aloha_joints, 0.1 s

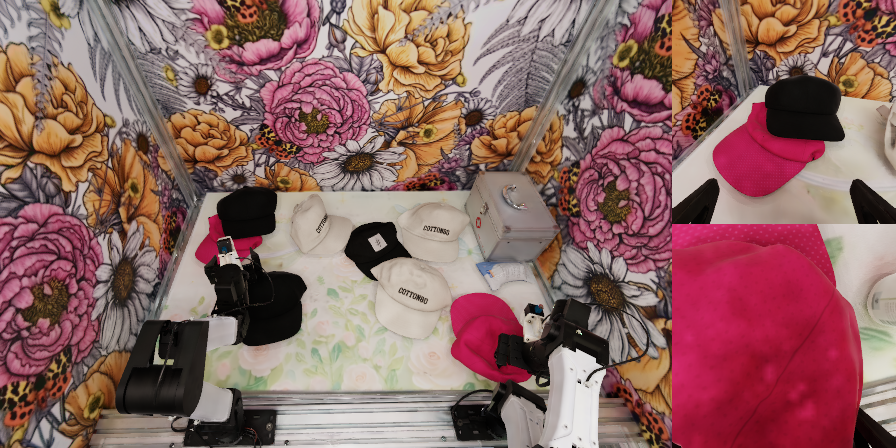R joints -35 42 34 -70 -6 -15, 112 -362 76, 22 -4 -98, -32 -95 -3, 87. L joints -2 84 21 50 -18 -3, 387 340 134, 94 27 -21, 27 -96 -2, 93. Camera -133 58 866, 65 0 -76, -2 -100 -1
[-0.034, 1.458, 0.366, 0.876, -0.312, -0.054, 1.00, -0.606, 0.738, 0.587, -1.215, -0.097, -0.267, 0.93]

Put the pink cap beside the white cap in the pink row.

[-0.034, 1.458, 0.366, 0.876, -0.312, -0.054, 1.00, -0.625, 0.735, 0.566, -1.158, -0.070, -0.265, 0.82]
